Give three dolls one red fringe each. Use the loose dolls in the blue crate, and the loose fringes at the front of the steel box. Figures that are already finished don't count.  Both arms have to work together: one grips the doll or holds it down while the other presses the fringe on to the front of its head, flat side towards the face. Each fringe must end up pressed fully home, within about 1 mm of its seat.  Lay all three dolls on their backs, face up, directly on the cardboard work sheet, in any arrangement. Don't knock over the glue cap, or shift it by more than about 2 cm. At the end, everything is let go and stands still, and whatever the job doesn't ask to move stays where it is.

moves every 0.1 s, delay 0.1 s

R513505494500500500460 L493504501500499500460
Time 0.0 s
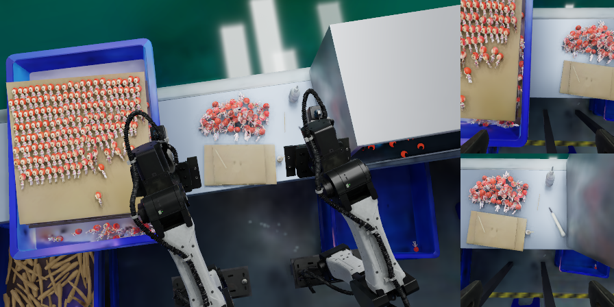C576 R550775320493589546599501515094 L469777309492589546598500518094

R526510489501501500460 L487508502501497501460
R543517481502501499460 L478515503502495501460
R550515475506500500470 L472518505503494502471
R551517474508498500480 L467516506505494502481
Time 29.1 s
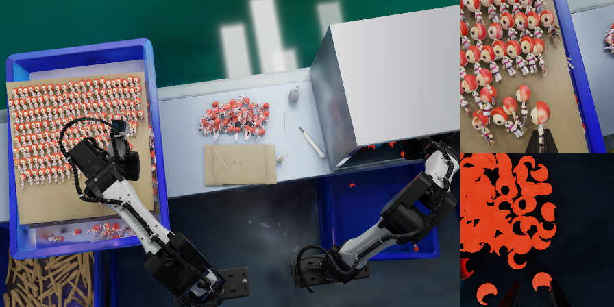C576 R633848348491584553599503512026 L438817326510586551599494492005

R500504499497500500500
R500504499
R499504499
R499503499
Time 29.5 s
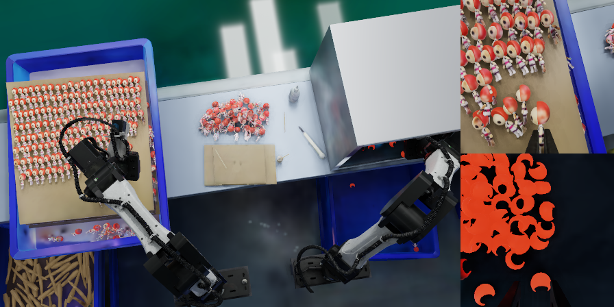C576 R634848348492586551599503512026 L438817326510586551599494492005

hold
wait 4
R502498502501499499500
R504497504501499498500
R504497504
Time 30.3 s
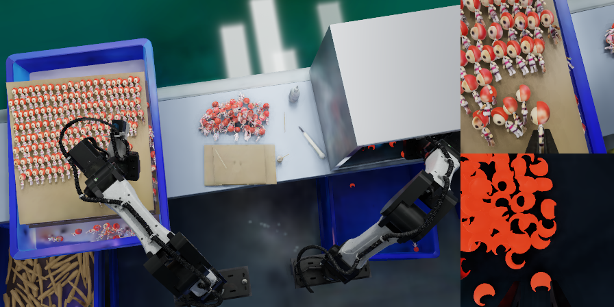C576 R634849348492586551599502512026 L438817326510586551599494492005

R503501503
R501505501500498499500
R500507500
R500506501499498499500
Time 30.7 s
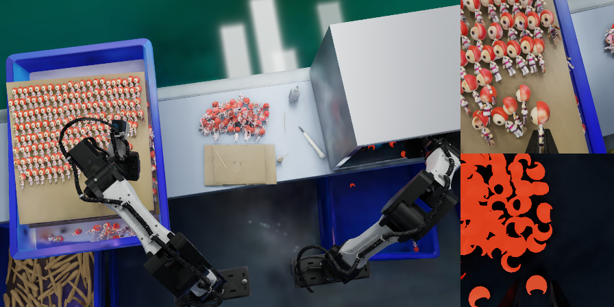C576 R635849349492586551599501513026 L438817326510586551599494492005

R501502501
R501502501
R500502499
R500502499
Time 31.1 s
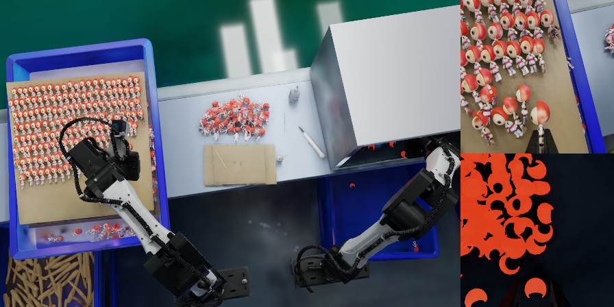C576 R635849349492586550599501515026 L438817326510586551599494492005

R500502499
R500502499
R500502499
R500502499
R500502499
R500502499
R500502499
hold
R500502499
R500502499500500500495
R500502499500500500495
R499502499500500501495
R499502499500500501495
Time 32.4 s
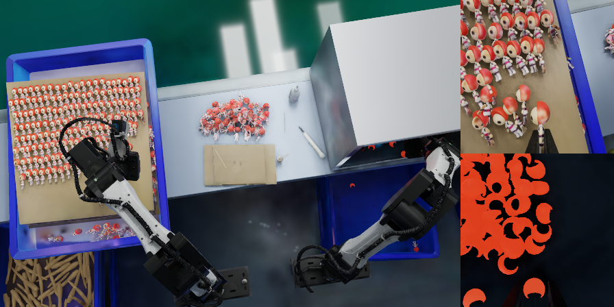C576 R635849349492586550599500515022 L438817326510586551599494492005

R499502499500500501495
R499502499500500501495
R499502499500500501495
R499502499500500501495
